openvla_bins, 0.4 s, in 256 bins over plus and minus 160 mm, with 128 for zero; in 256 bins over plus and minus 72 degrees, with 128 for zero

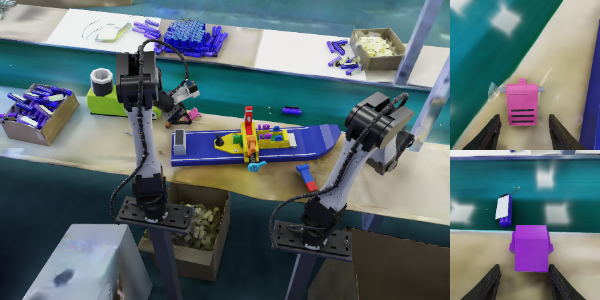R 473 -15 1301, 11 -25 96, 99 12 -8, 58. L -134 -117 1378, 58 35 73, 38 68 -63, 59. Camera 970, 0 -67 -74

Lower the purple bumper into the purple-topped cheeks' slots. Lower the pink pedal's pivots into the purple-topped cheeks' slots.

128 127 129 128 128 128 162 129 129 129 128 128 128 162
